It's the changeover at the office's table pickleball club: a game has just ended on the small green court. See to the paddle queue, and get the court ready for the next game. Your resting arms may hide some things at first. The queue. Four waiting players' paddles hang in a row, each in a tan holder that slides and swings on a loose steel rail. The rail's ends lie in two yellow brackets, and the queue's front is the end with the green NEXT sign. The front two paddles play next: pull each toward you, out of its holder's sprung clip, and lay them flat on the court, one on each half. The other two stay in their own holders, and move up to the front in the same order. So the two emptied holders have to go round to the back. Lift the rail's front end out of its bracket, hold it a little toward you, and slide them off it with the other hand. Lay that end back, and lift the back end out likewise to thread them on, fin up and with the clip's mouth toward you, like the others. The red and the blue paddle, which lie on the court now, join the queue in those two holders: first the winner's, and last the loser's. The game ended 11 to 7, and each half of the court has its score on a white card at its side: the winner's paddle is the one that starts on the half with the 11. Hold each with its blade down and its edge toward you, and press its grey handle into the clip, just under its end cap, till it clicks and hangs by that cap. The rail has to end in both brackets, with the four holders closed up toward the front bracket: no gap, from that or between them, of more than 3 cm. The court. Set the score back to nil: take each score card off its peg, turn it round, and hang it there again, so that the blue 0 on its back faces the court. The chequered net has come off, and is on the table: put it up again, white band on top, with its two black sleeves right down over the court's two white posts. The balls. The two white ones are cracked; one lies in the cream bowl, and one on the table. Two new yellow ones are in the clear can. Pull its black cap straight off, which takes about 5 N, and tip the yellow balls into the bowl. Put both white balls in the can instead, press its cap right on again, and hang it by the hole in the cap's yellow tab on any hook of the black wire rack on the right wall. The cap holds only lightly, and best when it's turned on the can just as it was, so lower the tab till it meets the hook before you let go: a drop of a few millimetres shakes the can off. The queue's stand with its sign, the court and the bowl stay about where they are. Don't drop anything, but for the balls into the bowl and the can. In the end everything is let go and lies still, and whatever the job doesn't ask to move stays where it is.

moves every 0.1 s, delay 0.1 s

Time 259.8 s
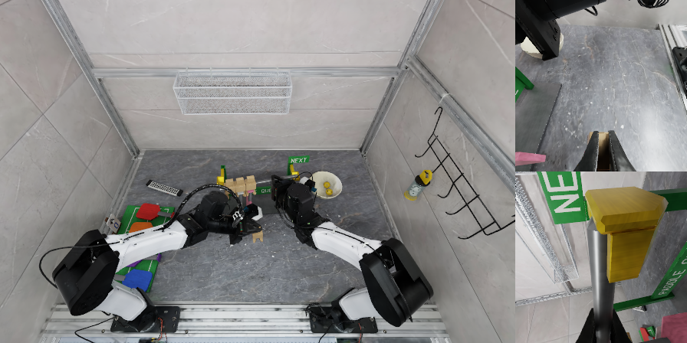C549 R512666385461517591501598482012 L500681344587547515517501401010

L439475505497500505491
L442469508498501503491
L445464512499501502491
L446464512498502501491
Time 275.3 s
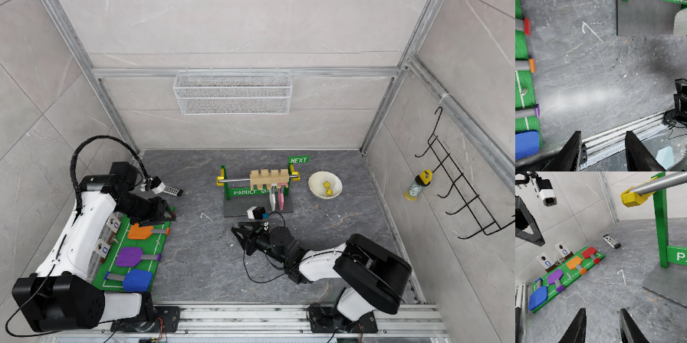C549 R480683346417515554555536575032 L427673346541589518590457507042

R496489498502498503500 L438532449475454509500
R497492499 L440531449476455508500
R498493499 L441532448478455507500
R498493500 L443532448480455507500
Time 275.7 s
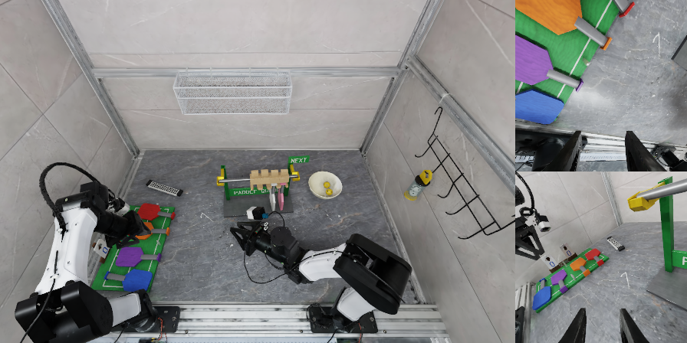C549 R479682345416513552553535577032 L406682336526595518577469556042

R499494501 L444531449482455507500
R499495501 L445530452484455507500
R500498501 L449530456487458506500
L453530460489462505500
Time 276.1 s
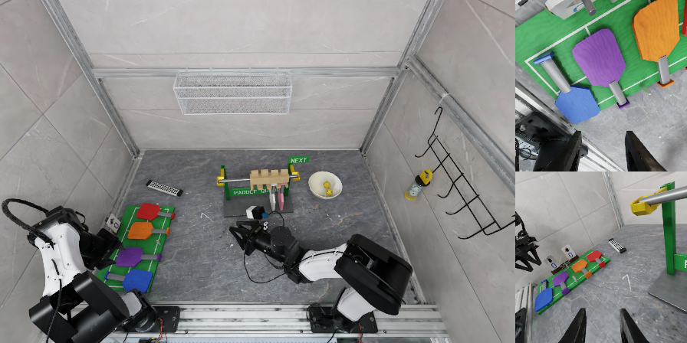C549 R479680345415512552552535578032 L385691324510598516542481589042

L462530470490473503500
L470531479492483501500
L477531487493491499500
L480531490494495498500
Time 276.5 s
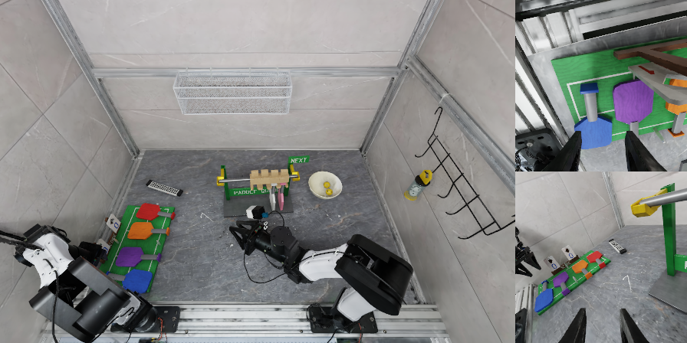C549 R479680345415511552552535578032 L371699318502599514517486598042

L489522490494497498500
L498514488494498498500
L506507485494499497500
L509506484494499496500
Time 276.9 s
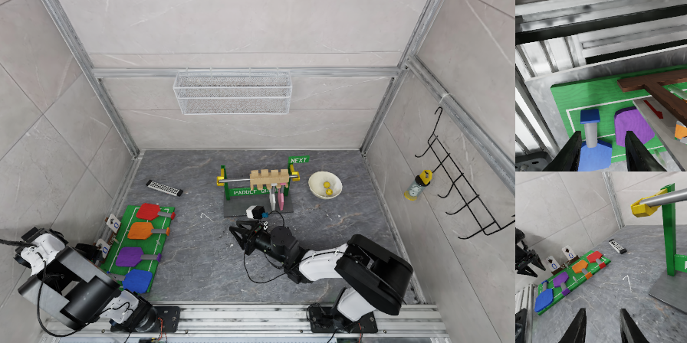C549 R479680345415511552552535578032 L365704320499599514514486598042

L511506483494499495500
L512506482493499495500
L511505484494500495500
L510503488495500496500
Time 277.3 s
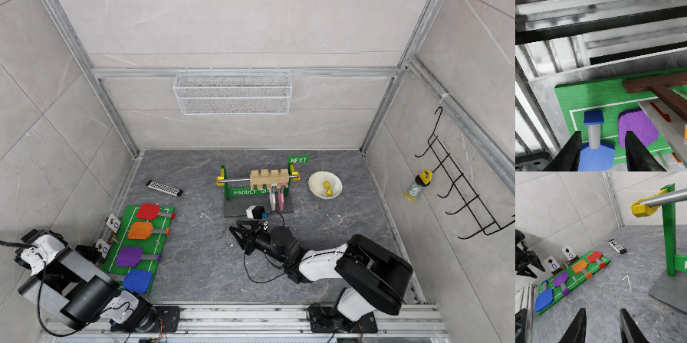C549 R479680345415511552552535578032 L365705318500599512513488598042

L507501493497500497500
L505500496
L502500498
L501499500
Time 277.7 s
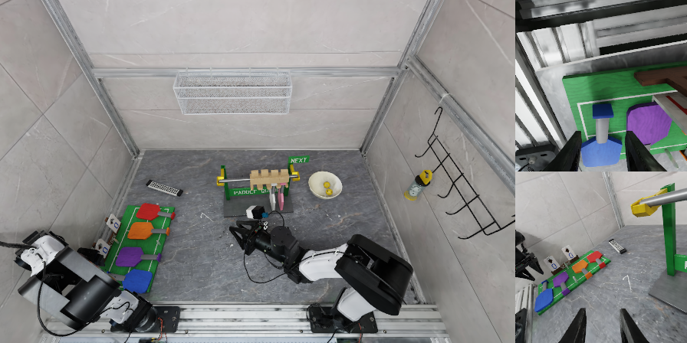C549 R479680345415511552552535578032 L367706316503600509513491599042

hold
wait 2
L499502501
L499505501
L499506502501501501500
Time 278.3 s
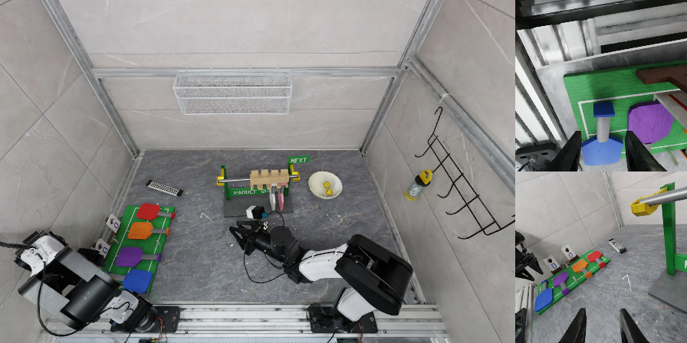C549 R479680345415512552552535578032 L368706315504600508513491599042

L497507503
L495508504
L495507504
L495508504
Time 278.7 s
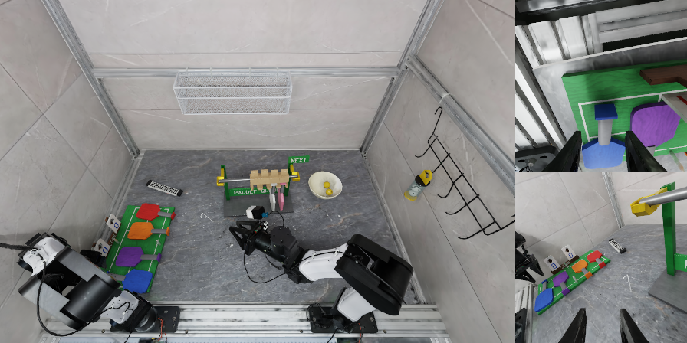C549 R479680345415512552552535578032 L368708315504600508513491599042

L495510504501502501500
L496509504
L496510504
L496510504
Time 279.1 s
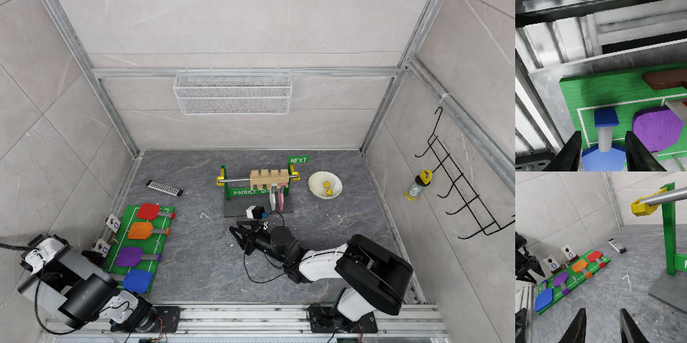C549 R479680345415512552552535578032 L368710315504600509514491599042

L497510504
L497510504
L497510505
L497509505
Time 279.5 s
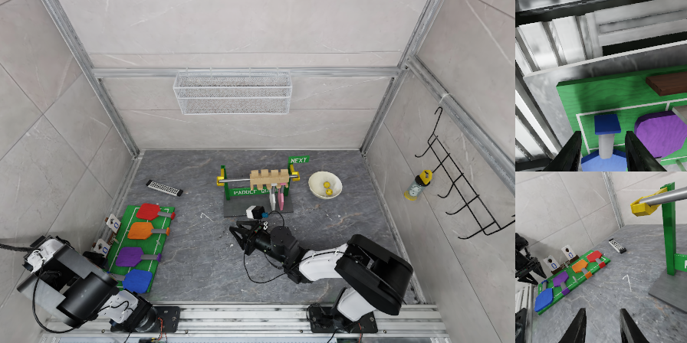C549 R479680345415512552552535578032 L368712315504600509514491599042

L497510504
L497510504
L497510504
L497507504
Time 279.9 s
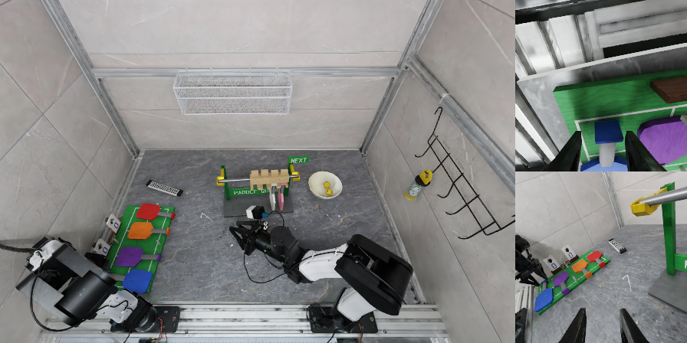C549 R479680345415512552552535578032 L368715315504600509514491599042

L496504505
L497503504
L497503504
L498503504
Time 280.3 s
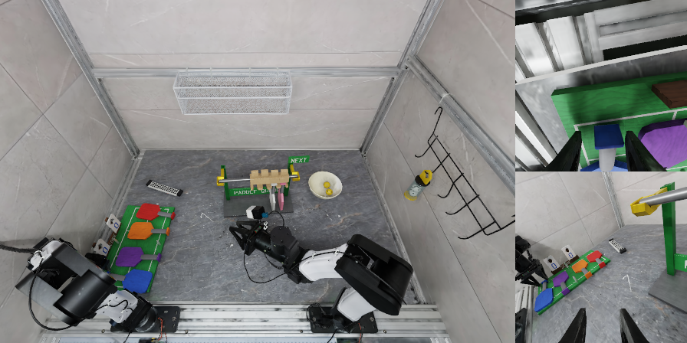C549 R479680345415512552552535578032 L368716316503600509514491599042

L498502503
L499501503
L499500502
hold
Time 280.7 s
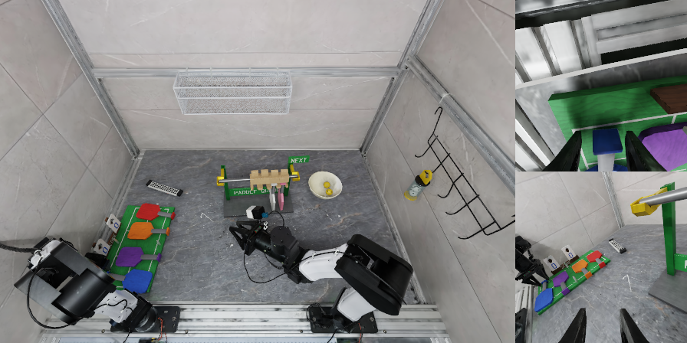C549 R479680345415512552552535578032 L367716316503600509515491598042

hold
hold
L500499501500499500460
L500500501500499500460
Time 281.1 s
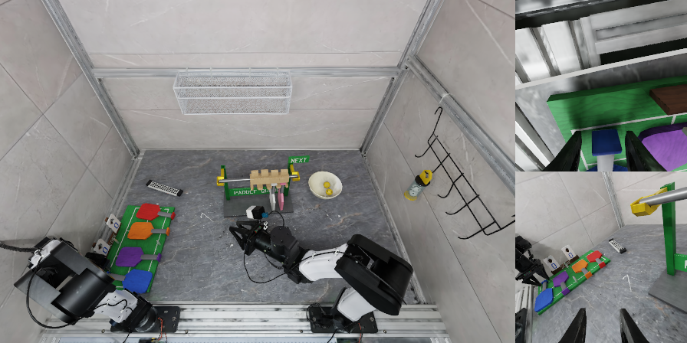C549 R479680345415512552552535578032 L367716316503600509515491598034

L500499500500500500474
L500500500500500500474
L500500500500500500474
L500487499
L500475498
L511465502
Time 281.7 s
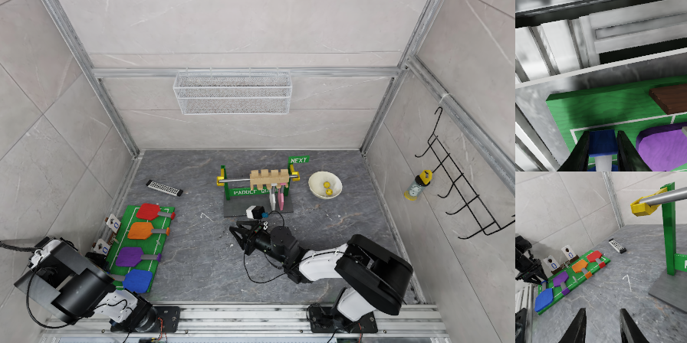C549 R479680345415512552552535578032 L367716316503600509515491598026

L522461507
L539463512
L549467513500500498490
L553470517503505499490
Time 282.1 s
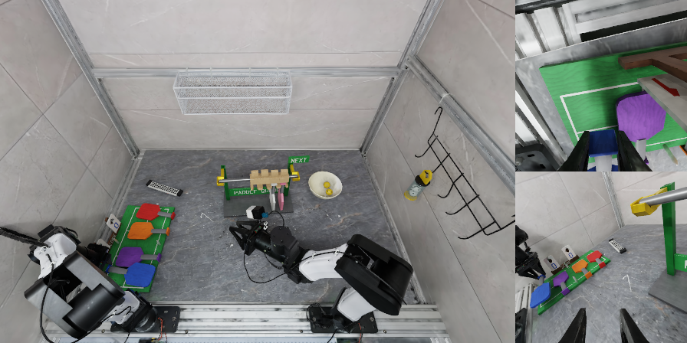C549 R479680345415512552552535578032 L374705321501599510519489598026

L553471520506509500490
L554472527511518503490
L554474532516525505490
L554474537519530508490
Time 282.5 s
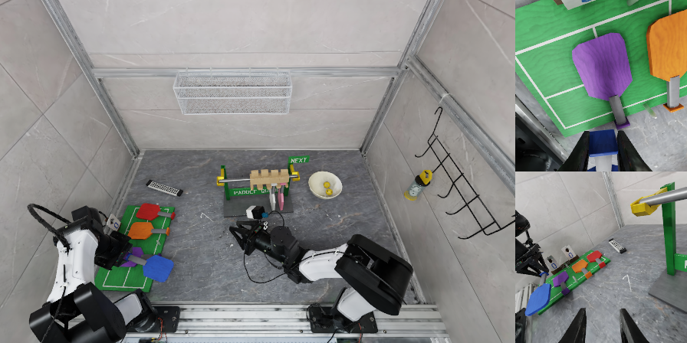C549 R479680345415512552552535578032 L392698329501599517538484591026

L552475541521532510490
L551476543523533513490
L548474545524532515490
L548471544527532515490
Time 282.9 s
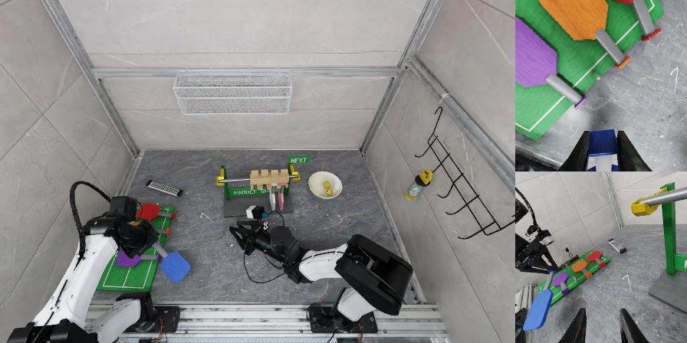C549 R479680345415512552552535578032 L413692339504595532573475564026

L548468544529531513490
L550465542531532512490
L553463540533534510490
L556461536535535508490
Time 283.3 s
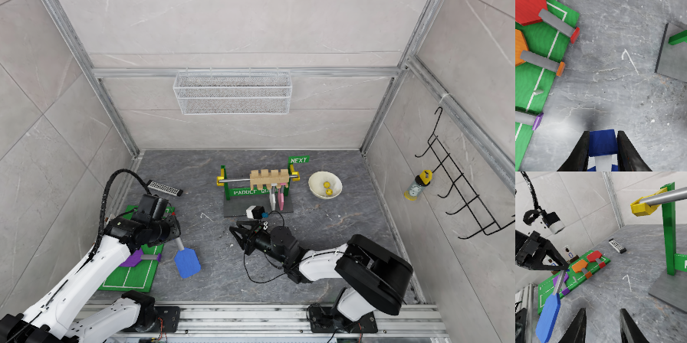C549 R479680345415512552552535578032 L429687346508588547591475532026

L559460533536536506490
L562461528538536505490
L564461525539536505490
L567458524542535504490
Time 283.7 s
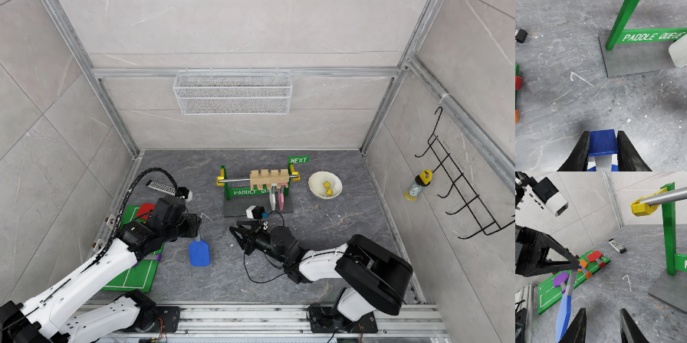C549 R479680345415512552552535578032 L451680352528572563596479482026

L568454524545533503490
L548458521537522500490
L527462518528512497490
L511465516520504496490
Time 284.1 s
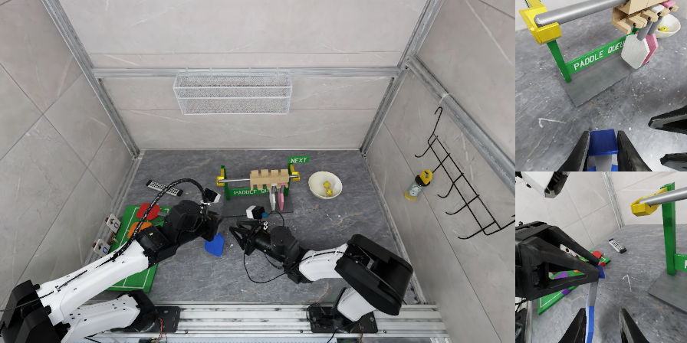C549 R479680345415512552552535578032 L468677354545558568586493449026

L506471513515501495490
L503476510511500496490
L503478509510500496490
L502481508508500496490
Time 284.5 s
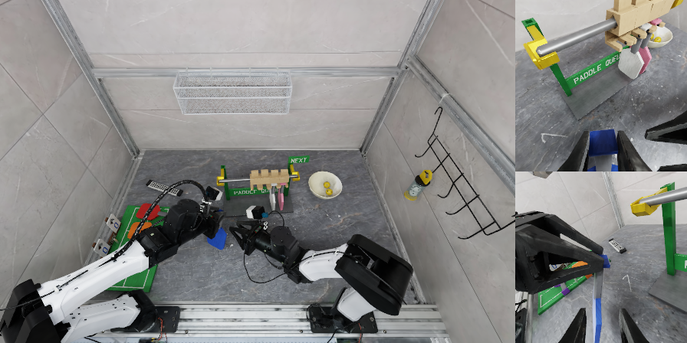C549 R479680345415512552552535578032 L471672356549550572583498445026

L502483506507500496490
L502487504505500497490
L501491502503500497490
L500496501
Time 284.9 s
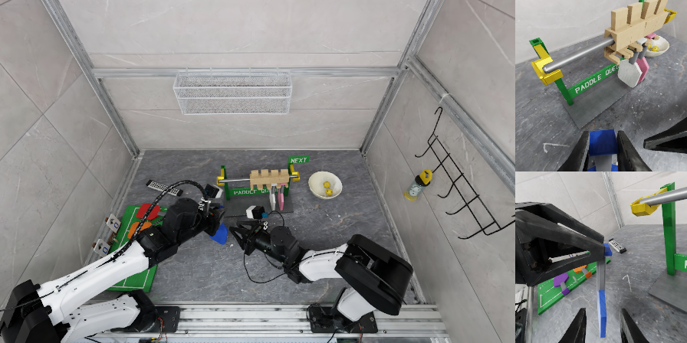C549 R479680345415512552552535578032 L472669357550544574583499444026

hold
hold
L499503499
L499502499
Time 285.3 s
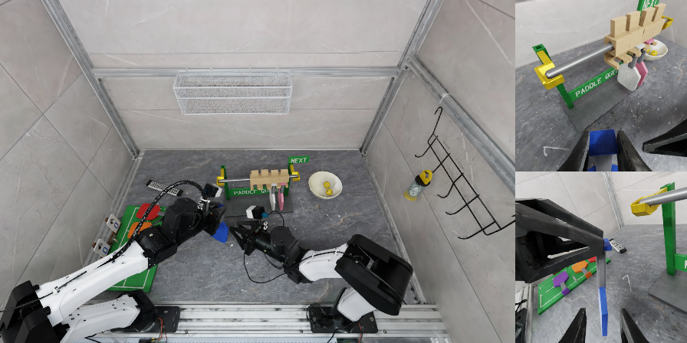C549 R479680345415512552552535578032 L472667357551543575583499444026

hold
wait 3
R498500502501499500500
R495500503501498501500
R493500504501497501500
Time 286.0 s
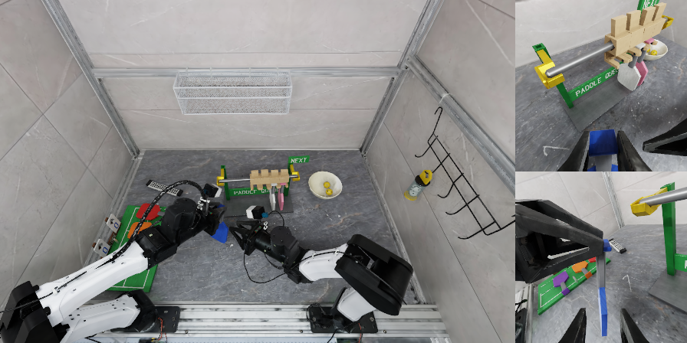C549 R479680345415511552552535578032 L472668357551543575583499444026

R492502505501496501500
R492502506502495501500
R493501505502496501500
R492500505502495501500
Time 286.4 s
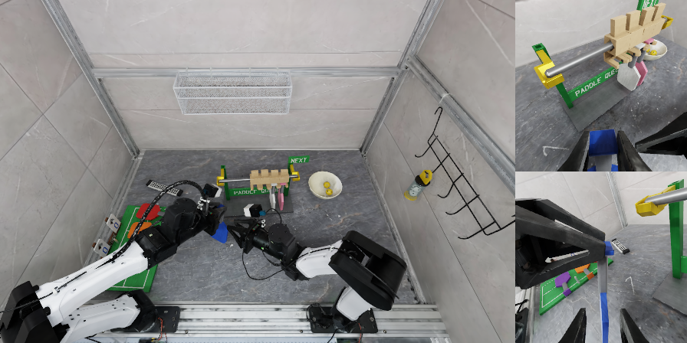C549 R477680346414511549550535579032 L472668357551543575583499444026

R492500505503495502500
R493501505503495501500
R493502505503496501500
R492500504503496501500
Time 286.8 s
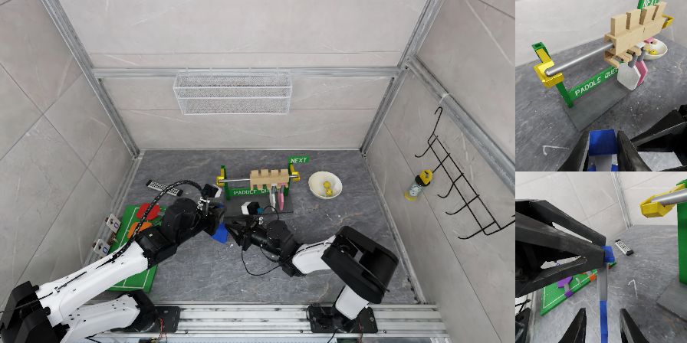C549 R474680348412510546546536581032 L472668357551543574583498444026

R492500504503497501500
R492501505503497500500
R493502505502498500500
R493503505
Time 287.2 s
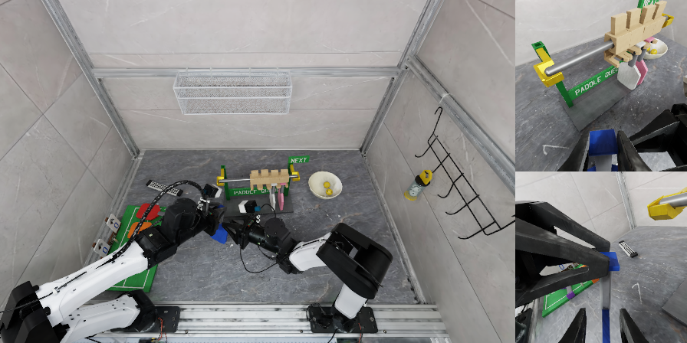C549 R472680349410508543543536583032 L472668357551543574583498444026

R493504505
R492504505
R492504504
R492504504
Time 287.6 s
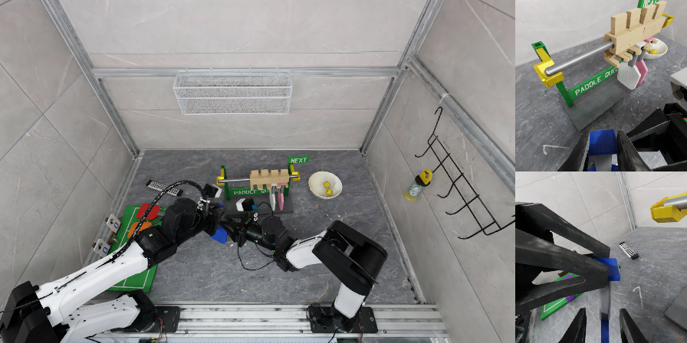C549 R470680351410507543542536583032 L472668357551543574583498444026

R492505504
R492506504
R492506504
R491507503
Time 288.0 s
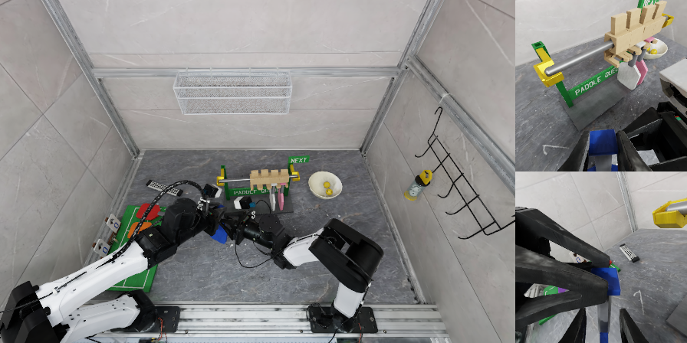C549 R468679352410506543542535583032 L472668357551543574583498444026

R491507502
R493507501
R495508500
R497509500
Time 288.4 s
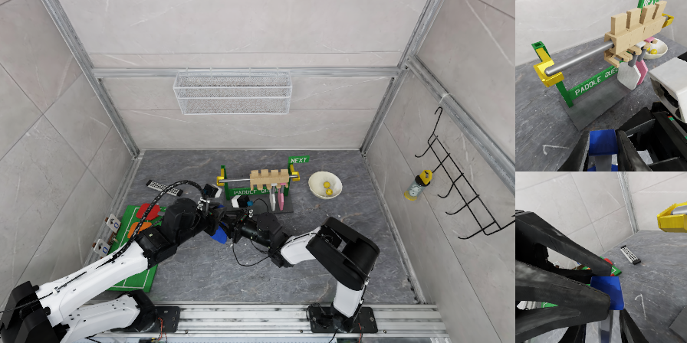C549 R466679353410506543542535584032 L472668357551543574583498444026

R497510499
R498510499
R498509499
R498507500
R499503500
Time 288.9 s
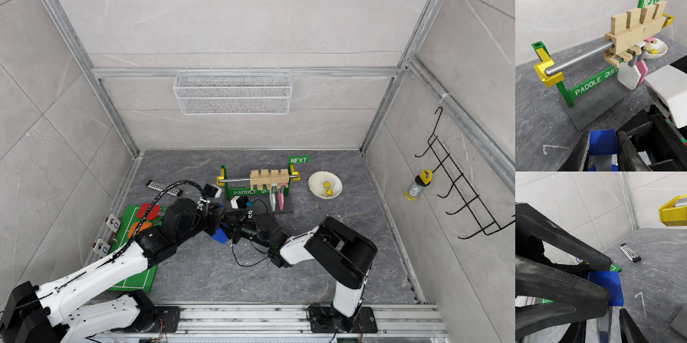C549 R466680353410507542542535584032 L472668357551543574583498444026

hold
hold
hold
R500499501501500500468
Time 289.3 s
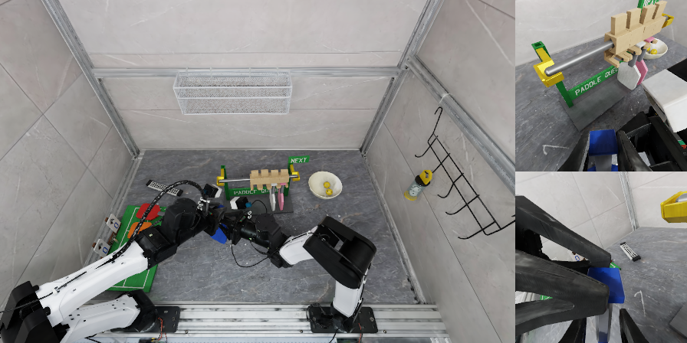C549 R465681353410508542542534584032 L472668357551543574583498444026

R500499500501500500468
R500500500500500500487
R500500500500500500489
R500500500500500500489
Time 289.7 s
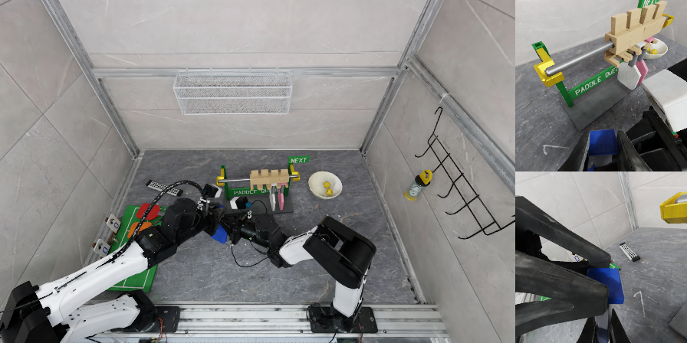C549 R465681353410508542542534584011 L471668357551543574583499444026

R500500500500500500489
hold
hold
L500500500500500500521
L500500500500500500521
L500500500500500500518
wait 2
